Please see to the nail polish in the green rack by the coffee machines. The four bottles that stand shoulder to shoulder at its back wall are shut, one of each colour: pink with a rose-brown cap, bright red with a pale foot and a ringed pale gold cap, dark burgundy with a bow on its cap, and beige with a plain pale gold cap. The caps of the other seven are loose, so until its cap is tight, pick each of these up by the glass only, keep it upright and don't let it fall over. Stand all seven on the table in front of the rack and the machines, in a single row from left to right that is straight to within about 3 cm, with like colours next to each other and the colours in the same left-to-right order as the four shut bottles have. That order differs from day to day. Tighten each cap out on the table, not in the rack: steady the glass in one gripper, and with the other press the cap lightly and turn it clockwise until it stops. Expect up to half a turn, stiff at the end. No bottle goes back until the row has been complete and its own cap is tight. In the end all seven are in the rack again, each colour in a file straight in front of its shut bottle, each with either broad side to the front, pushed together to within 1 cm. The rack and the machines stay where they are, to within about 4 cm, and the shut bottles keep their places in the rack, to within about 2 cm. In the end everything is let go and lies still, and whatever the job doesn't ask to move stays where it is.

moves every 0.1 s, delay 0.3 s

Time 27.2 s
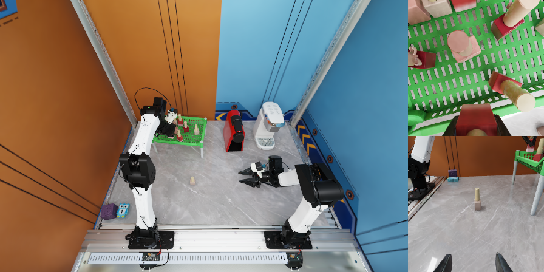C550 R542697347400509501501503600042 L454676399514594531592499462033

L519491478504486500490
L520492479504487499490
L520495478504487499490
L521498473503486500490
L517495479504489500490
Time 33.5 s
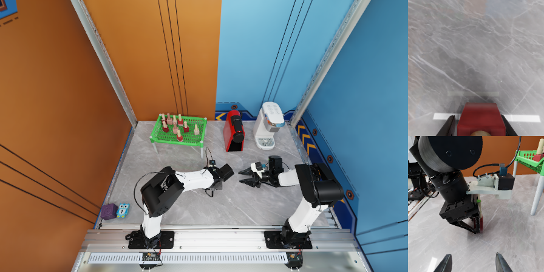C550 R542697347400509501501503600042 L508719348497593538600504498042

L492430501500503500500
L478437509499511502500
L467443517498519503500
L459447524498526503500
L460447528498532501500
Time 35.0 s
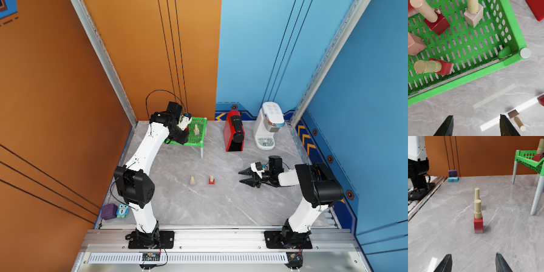C550 R542697347400509501501503600042 L469668386519592535585502448045

L498502508499518496500
L508502499499513495500
L513501494498509495500
L513500497499507495500
L511500499500505495500
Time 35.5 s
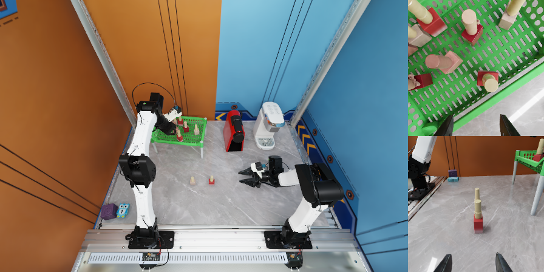C550 R542697347400509501501503600042 L455669399525592530572503431045

L511500501500504495500
L509500502500503496500
L507501502500502497500
L504501501
L502500500
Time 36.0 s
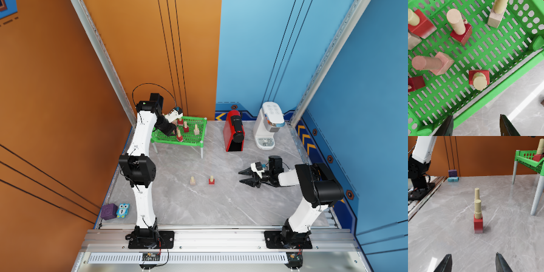C550 R542697347400509501501503600042 L457669398528592528569500427045

hold
hold
hold
L505507505
L510513509
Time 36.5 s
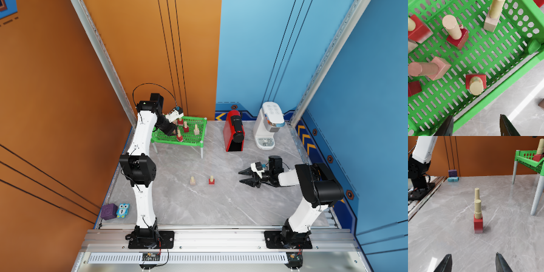C550 R542697347400509501501503600042 L458669398532591527568498426045

L513525512
L514535514
L511539514
L508536517502497501500
L505527516504496501500
L503519515504497501500
L502514509502497502500
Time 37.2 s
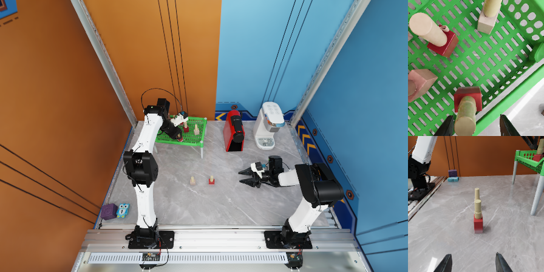C550 R542697347400509501501503600042 L463680400533592523566496425045

L500504508503497502500
L498502506502497502500
L497503503501497502500
L497502502501498502500
L497502502
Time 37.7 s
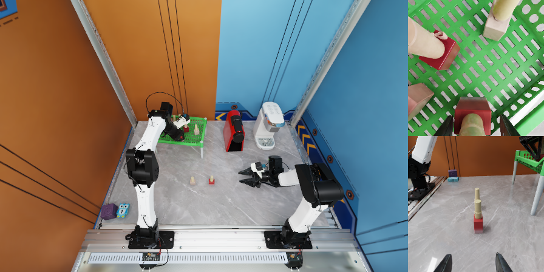C550 R542697347400509501501503600042 L465686403533591526567497425045

L498501501
hold
hold
L500498500500499500495
L500497500500500500495
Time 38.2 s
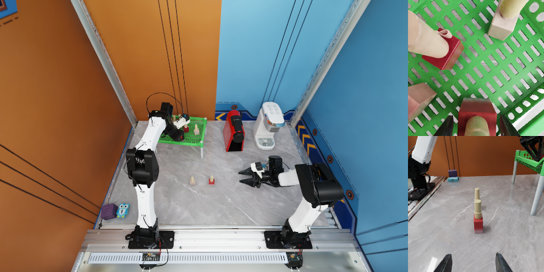C550 R542697347400509501501503600042 L464687404531591527568499427045

L500497500
L500497500
L500497500
L500497500
L500498500500500500460
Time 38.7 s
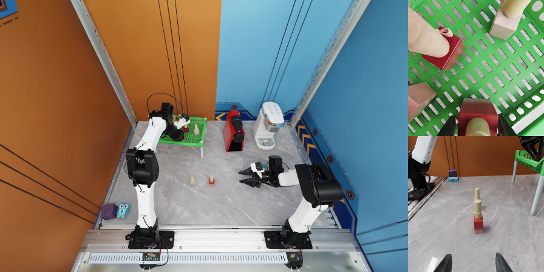C550 R542697347400509501501503600042 L464687404530591527568499427041

L500499499500500500460
L500501499500500500468
L500501499500500500469
L500501499500500500468
L500489499
L500476499
L502460498500498500490
L504452496500497500490
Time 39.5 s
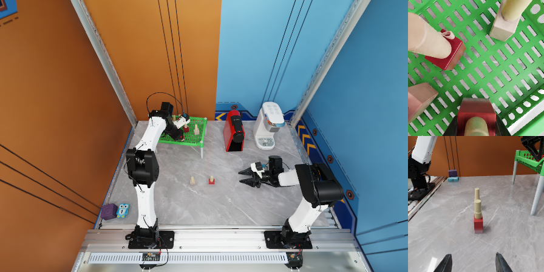C550 R542697347400509501501503600042 L464686404530591528568499427033

L512471482496489500490
L520492470493482500490
L524506462492476500490
L526494468499472499490
L524481478507469499490
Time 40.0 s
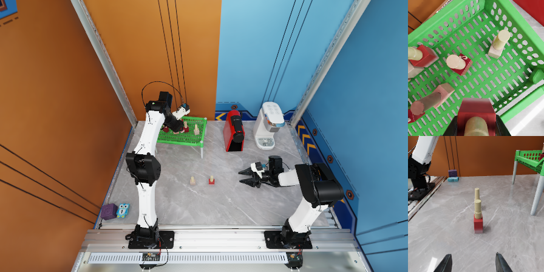C550 R542697347400509501501503600042 L466669405530589535570504429033

L522477483509467499490
L522484483508469499490
L523492482507471499490
L522497481505474499490
L522498481506478498490
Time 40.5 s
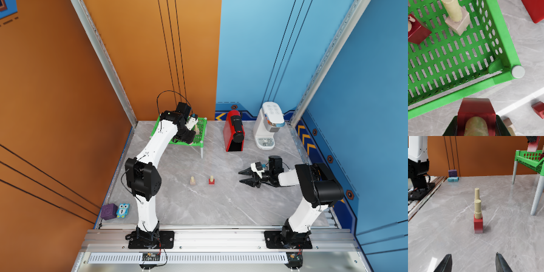C550 R542697347400509501501503600042 L480673387518593532588499453033

L523498482506481498490
L523499480506483498490
L516495489507487498490
L516496488507488498490
L519497485506488498490
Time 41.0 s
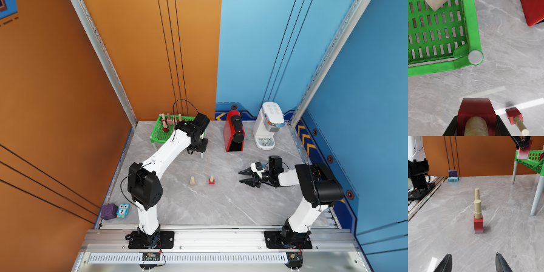C550 R542697347400509501501503600042 L493676375509593535596501473033

L523499481506488499490
L519498485506491499490
L518500485505490499490
L518503485505489499490
L522505482504488500490
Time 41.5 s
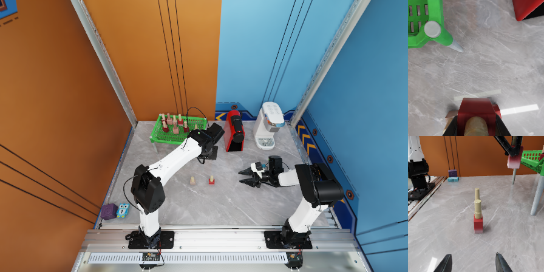C550 R542697347400509501501503600042 L502679367506593537598502481033

L517506486503491500490
L517514486502491501490
L517519486502490502490
L520523483502489503490
L518534485502491503490
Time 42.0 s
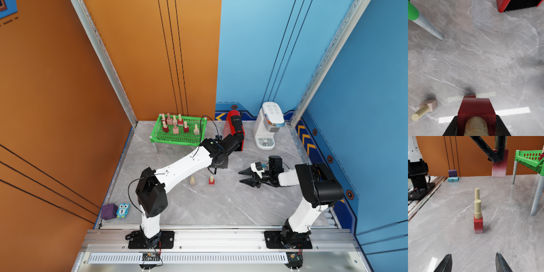C550 R542697347400509501501503600042 L514680357506592540599499487033

L512541491502492502490
L505541498503492502490
L501542505504493501490
L502542508505495500490
L502540508505497500490
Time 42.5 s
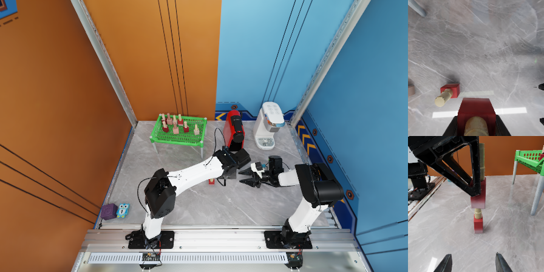C550 R542697347400509501501503600042 L522691348502592539600501493033

L503535509505497500490
L504529509505498499490
L502524508504498500490
L501521507504498500490
L500519506503498501490
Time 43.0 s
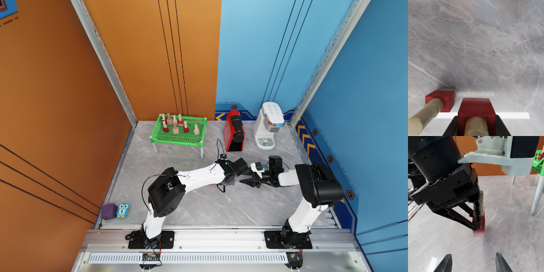C550 R542697347400509501501503600042 L521706348499592539600502497033

L498517505503498501490
L497515505503499502490
L497515505503499502490
L497515505503499502490
L496516504502499503490
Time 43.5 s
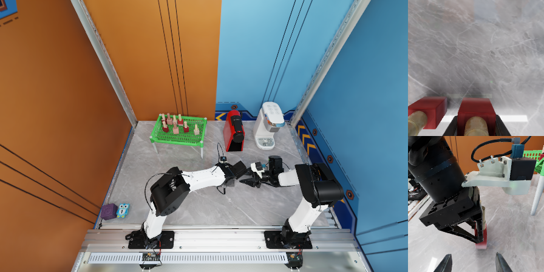C550 R542697347400509501501503600042 L523712349501592540600500498033

L495513504502499503490
L495510504502499503490
L495508504502499503490
L495507504502499503490
L494507503502499503490
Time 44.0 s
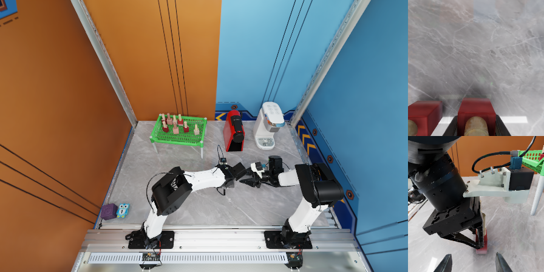C550 R542697347400509501501503600042 L523715349502591540600499498033

L494506502502499503490
L495504502501499503490
L496504500
L496505499
L497504498
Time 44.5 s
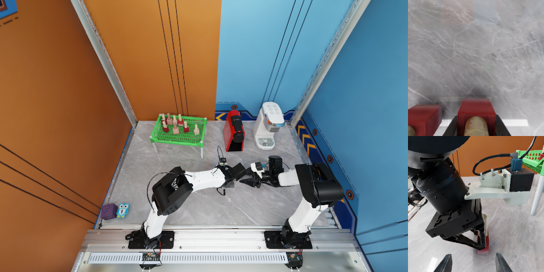C550 R542697347400509501501503600042 L523716350501590543600499498033

L498504498
L498504497
L499504498
L499504497
L499504497
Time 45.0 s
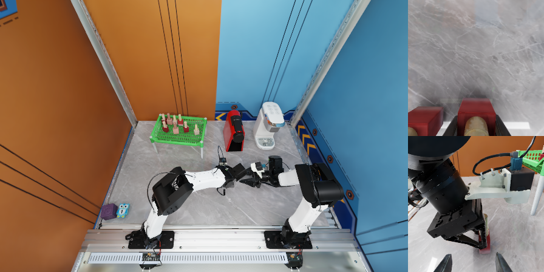C550 R542697347400509501501503600042 L523716351500590544600500499033

L500500498
L501496499
L501495496
L501493492
L501495489
L499497488
L499501488
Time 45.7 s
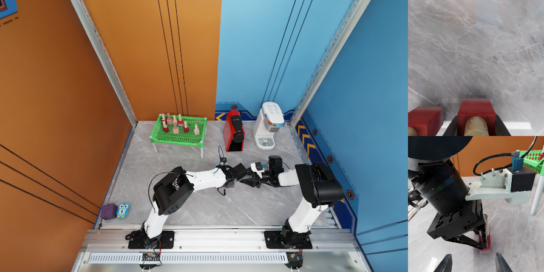C550 R542697347400509501501503600042 L523716351499590544600501499033

L497505489
L497504490
L497504490496501499490
L497504490496501499490
L498504490496501499490
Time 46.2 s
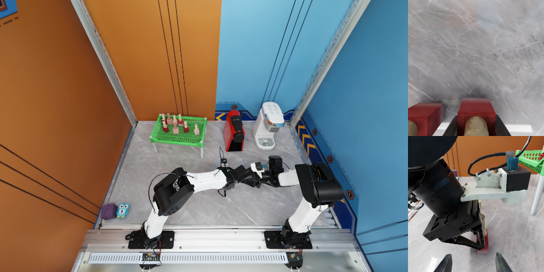C550 R542697347400509501501503600042 L523716350498589546600502500033

L498504490496501499490
L498504490495501499490
L498504490495501499490
L497504490495501500490
L498504490495501500514
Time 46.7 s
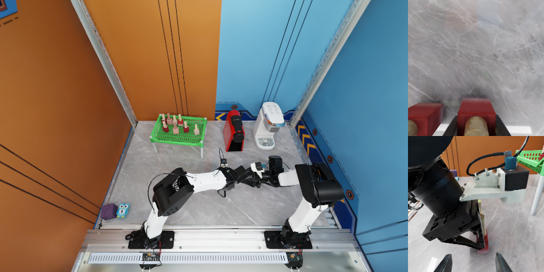C550 R542697347400509501501503600042 L523716350499588547600502500033

L498504490495501499510
L498504490495501499508
L501499495
L505494500
L505493502502500497500
L505492503502500498500
L504480503
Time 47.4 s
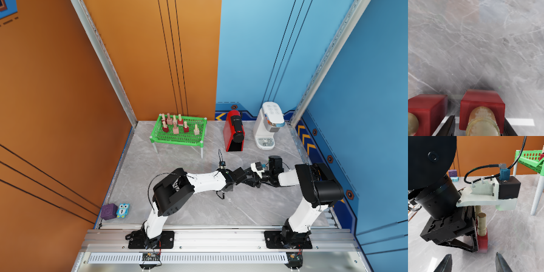C550 R542697347400509501501503600042 L521719346497591541600503499042

L503467504
L504448504502500498500
L503432504502500498500
L496423505502500498500
L489423506
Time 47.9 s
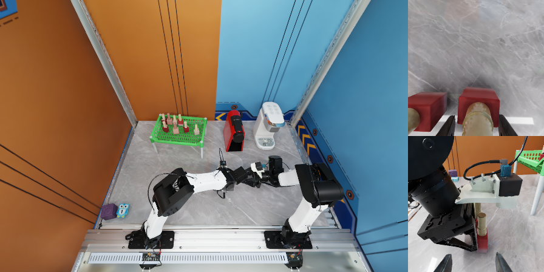C550 R542697347400509501501503600042 L522716346497591541600503499042

L471434516501499502500
L457443528501499503500
L445451538501499504500
L444451542501500503500
L448453543502502502504
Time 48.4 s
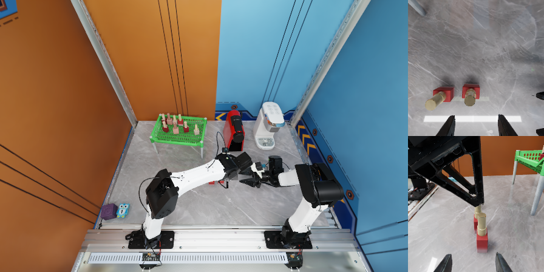C550 R542697347400509501501503600042 L522690350502590544600498500042

L450455543503503501500
L447463544503503501500
L446469545503504501500
L446478547503504501500
L448484549503505501500
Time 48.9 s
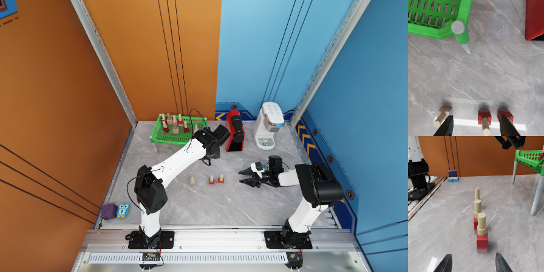C550 R542697347400509501501503600042 L500675369496590544600501507045

L450492552503506501500
L452498556502506500500
L453504558502506500500
L454503559503506500500
L462501550504506500500
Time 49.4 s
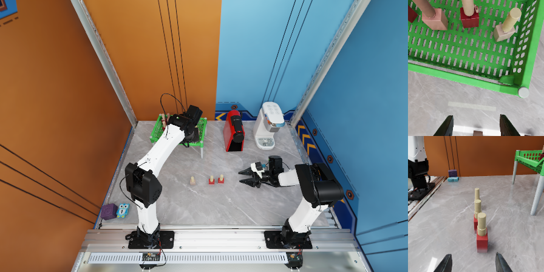C550 R542697347400509501501503600042 L479668385495589545600501509045

L471498542504506500500
L486498526503505500500
L495498515502505500500
L500500506501504500500
L500500505501503500500
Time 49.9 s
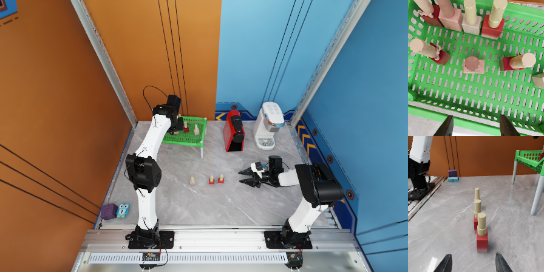C550 R542697347400509501501503600042 L458670406495589546600501509045

L499499506
L498499506
L498499506
L498500505
L498500504
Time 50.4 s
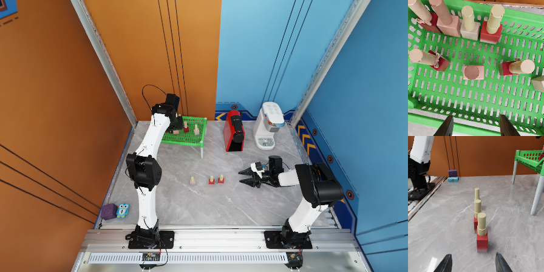C550 R542697347400509501501503600042 L458669407497589546600501506045

L499499504
L500499503
L500499503
hold
hold
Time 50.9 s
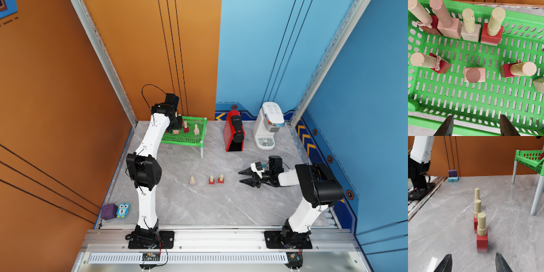C550 R542697347400509501501503600042 L458670408497589546600501505045

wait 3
L499507507
L497514515
L497525522500501500500
L497532525
L498536522
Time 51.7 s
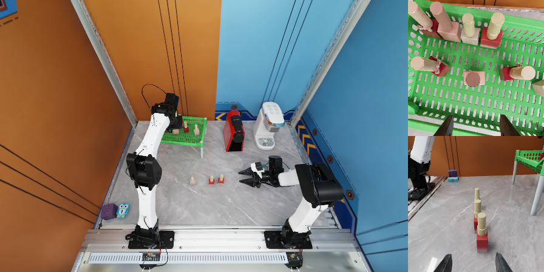C550 R542697347400509501501503600042 L458670410497588547600501505045

L500539518
L501535512
L502527511
L502514508
L501506506
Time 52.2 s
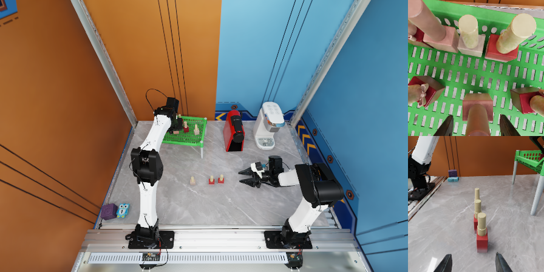C550 R542697347400509501501503600042 L456683417497589546600501505045

L500504502
L500505500
L500506499
L500506498
L500506498
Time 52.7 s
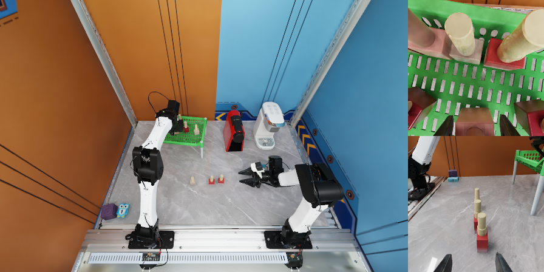C550 R542697347400509501501503600042 L457687420498587548600500505045

L500505498
L500503499
L500502499499500501495
L500501499500500500495
hold
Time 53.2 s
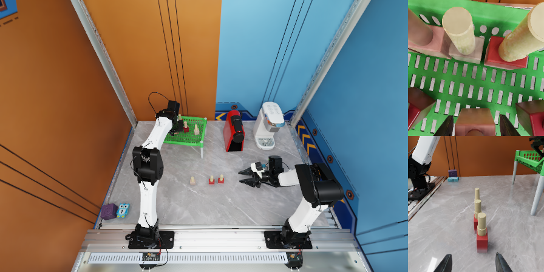C550 R542697347400509501501503600042 L457688420498588548600500504045

hold
L500497501
L500496501
L500496501501500500460
L500496500501500500460
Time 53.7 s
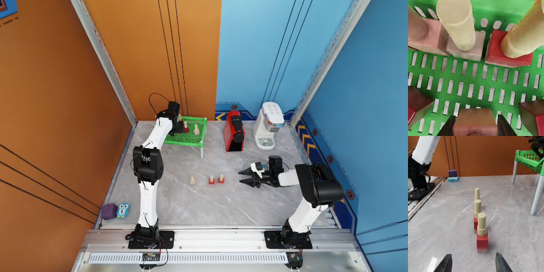C550 R542697347400509501501503600042 L457689419497588547600501504041

L500496500500500500468
L501497500500500500468
L500497500500500500468
L500486495
L499475490
L499461483
L498450476
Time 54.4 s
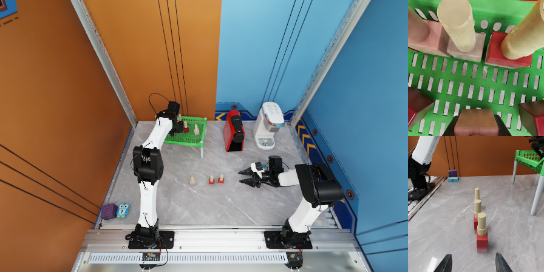C550 R542697347400509501501503600042 L456689419497588547600501504033

L500450465
L502452456503501500490
L504462454503502500490
L506476453502502499490
L509488455
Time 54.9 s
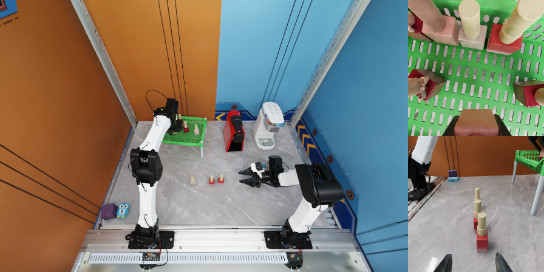C550 R542697347400509501501503600042 L455681413497589545600501504033

L510493455502502500490
L508489471504501499490
L509488473506500499490
L509490471507499499490
L510497461505499499490
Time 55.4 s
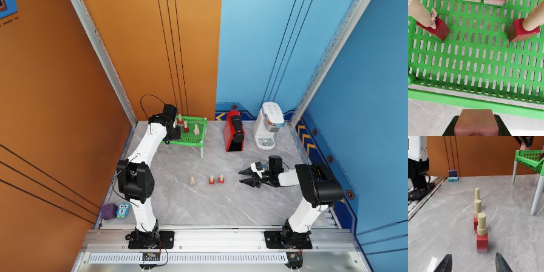C550 R542697347400509501501503600042 L457676393498591542600502501033

L509493472505499499490
L509494475506498499490
L509499474506498499490
L510507464504498500490
L509501474505498500490
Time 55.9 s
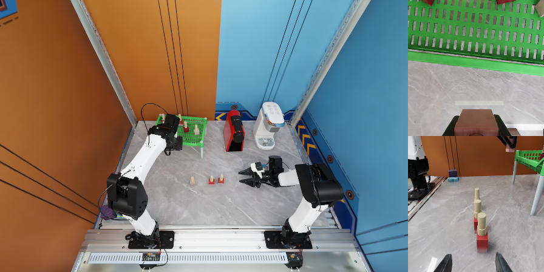C550 R542697347400509501501503600042 L460677380500590544600501498033

L509499476506497499490
L509502475506496499490
L510508466504497499490
L508503475504497499490
L507507478505496499490
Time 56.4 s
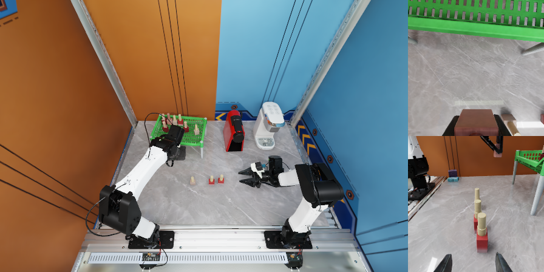C550 R542697347400509501501503600042 L464680369501590544600501496033

L506512477505496499490
L506519471504496500490
L506525477504497500490
L504529488505496499490
L502530495505495499490
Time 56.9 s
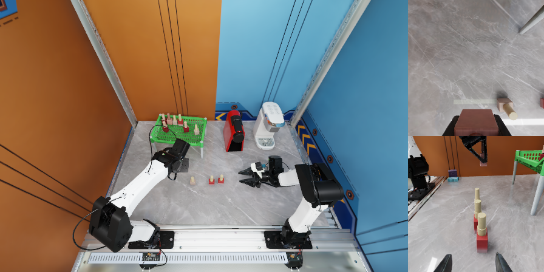C550 R542697347400509501501503600042 L468687355500590544600502496033

L501531501506496498490
L502530505507497498490
L502530507506497498490
L503527508505498499490
L504522508505498499490
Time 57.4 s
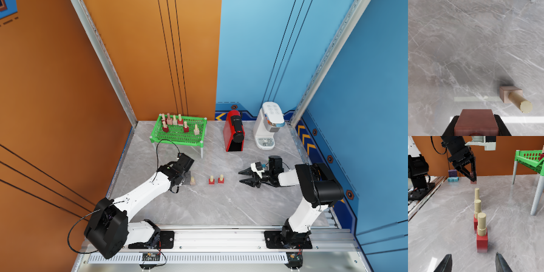C550 R542697347400509501501503600042 L469702348499590544600502497033

L503518507505498499490
L502514506505498499490
L501512505504498499490
L501509504504498499490
L500509503503498500490
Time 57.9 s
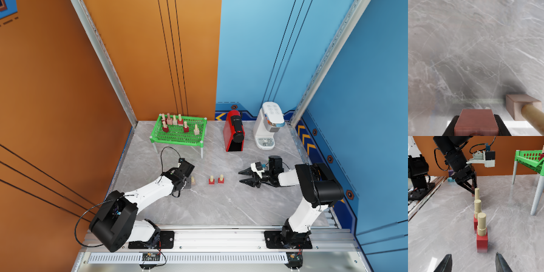C550 R542697347400509501501503600042 L470713348500589545600502497033

L499509502503498500490
L499510501
L498510500
L499507501
L499504501
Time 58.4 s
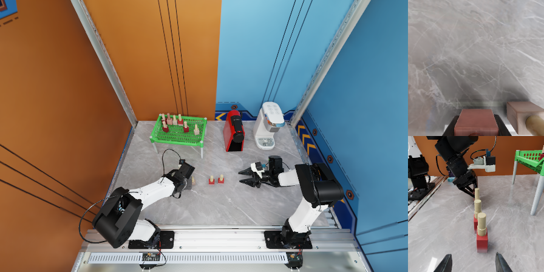C550 R542697347400509501501503600042 L470716349501589546600500498033

L499502501
L498502500
L497502499
L497502499
L498501499
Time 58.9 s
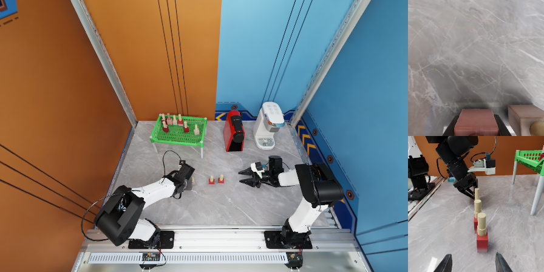C550 R542697347400509501501503600042 L471718350501588547600500498033

hold
hold
hold
hold
L500501500
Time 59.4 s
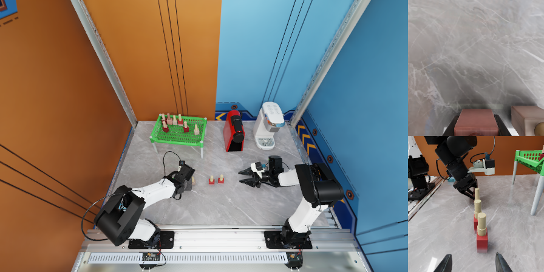C550 R542697347400509501501503600042 L470719349500588548600501499033

L500502500
L501502500
L500502500
L500502500
L500502500
L500502500
L500502499
